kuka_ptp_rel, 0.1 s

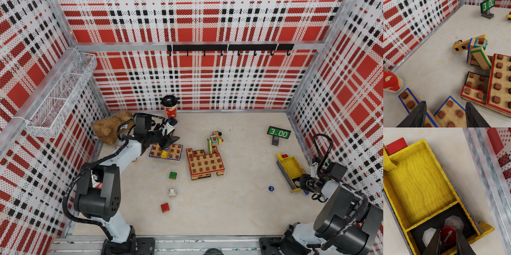R joints -40 80 32 -11 -14 -20, 260 -464 46, 54 -12 -83, -26 -97 -3, 20. L joints -9 97 66 -8 37 37, 434 134 181, 51 -69 -51, -84 -52 -15, 47. Camera -122 57 899, 64 0 -77, -1 -100 -1

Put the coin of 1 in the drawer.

R: PTP_REL {A1 0.09, A2 0.09, A3 0.11, A4 -0.05, A5 0.12, A6 0.08}
R: GRIP(6.4)
L: GRIP(47.7)
